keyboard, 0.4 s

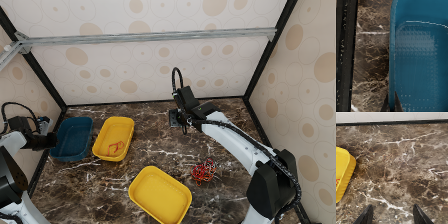R 29 590 476, -25 77 59, 97 16 20, 52. L -550 737 454, 8 85 51, 98 -15 10, 4. Camera 808, -1 76 66, 100 1 0

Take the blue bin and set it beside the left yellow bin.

L> r1 s1 x4
